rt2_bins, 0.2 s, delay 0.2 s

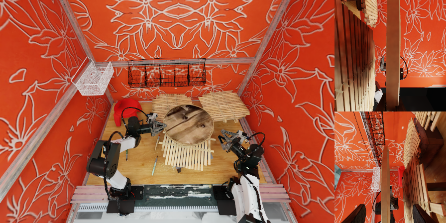R 251 -255 228, 83 55 -1, -1 1 -100, 59. L 312 72 234, 14 -99 1, 0 1 100, 9. Camera -159 35 909, 66 2 -75, 0 -100 -3

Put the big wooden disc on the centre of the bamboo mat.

0 128 128 128 128 128 128 94 129 128 128 128 128 128 255
